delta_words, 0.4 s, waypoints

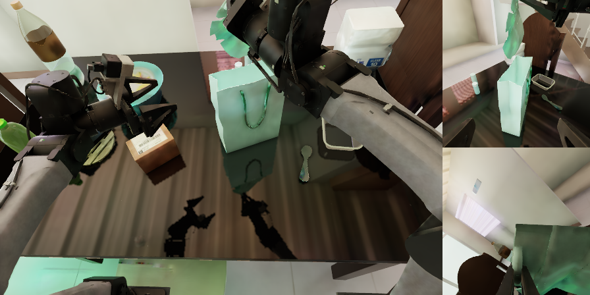R 2 233 480, -41 -4 91, 60 74 30, 8. L -166 361 383, 82 15 55, 56 -1 -83, 92. Camera 704, -8 83 55, 100 10 0

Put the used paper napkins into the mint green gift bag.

R right 11 down 35 near 15 tipnear 5 cw 3 tipleft 5 close 8 L right 0 open 1
